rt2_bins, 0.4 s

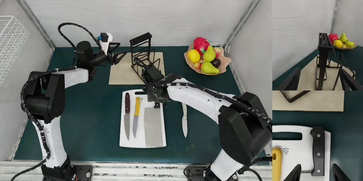R 342 -90 62, 34 0 -94, 1 -100 0, 54. L 553 87 187, 55 -84 -3, -84 -55 4, 69. Camera 5 -10 712, 50 3 -87, 1 -100 -3

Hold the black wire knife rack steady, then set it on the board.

0 128 129 128 128 128 128 107 129 128 128 128 127 128 67
